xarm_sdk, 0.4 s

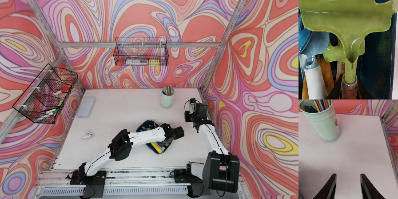R 356 -333 161, 74 3 -68, 4 -100 1, 44. L 223 -143 44, 36 8 -93, 65 -74 18, 23. Camera -126 -54 899, 64 -1 -77, -1 -100 0
right.set_servo_cartesian([355.9, -333.1, 161.3, 179.2, -47.4, 3.1])
right.set_gripper_position(385)
left.set_servo_cartesian([223.1, -142.8, 43.9, 168.8, -18.6, 45.2])
left.set_gripper_position(205)

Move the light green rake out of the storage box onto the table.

right.set_servo_cartesian([355.9, -333.1, 161.3, 179.2, -47.5, 3.1])
right.set_gripper_position(378)
left.set_servo_cartesian([222.0, -140.7, 48.1, 168.9, -18.5, 45.0])
left.set_gripper_position(66)
